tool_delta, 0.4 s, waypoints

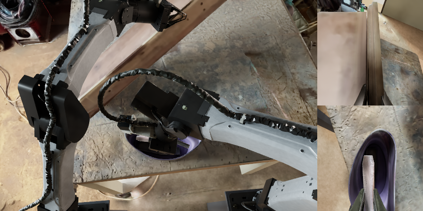R -25 579 175, -31 95 5, 16 0 99, 14. L 49 446 498, 87 40 31, 43 -26 -87, 18. Camera 705, -3 90 43, 100 3 0

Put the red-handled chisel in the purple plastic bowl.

R482504564500499501486 L529504492502510510482
